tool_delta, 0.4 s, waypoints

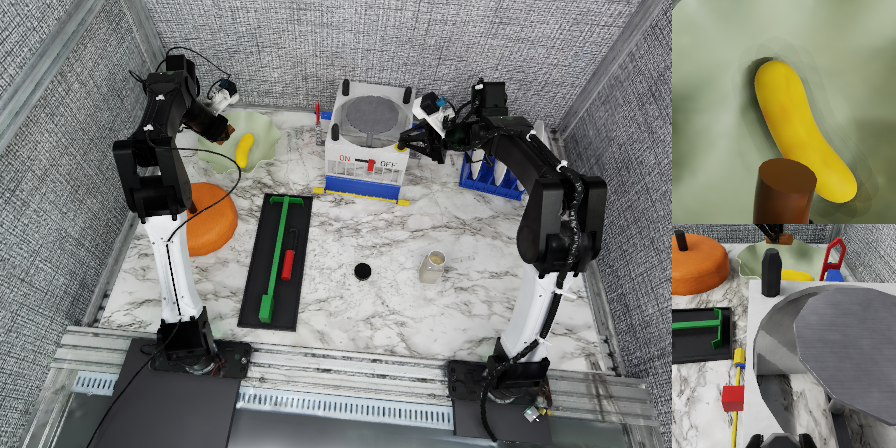R 165 659 619, -89 37 26, 26 -7 96, 17. L -285 764 726, 26 90 34, 82 -2 -57, 17. Camera 871, 1 86 51, 100 -1 0

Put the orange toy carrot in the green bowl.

R495500503461496525483 L489497533501503502483
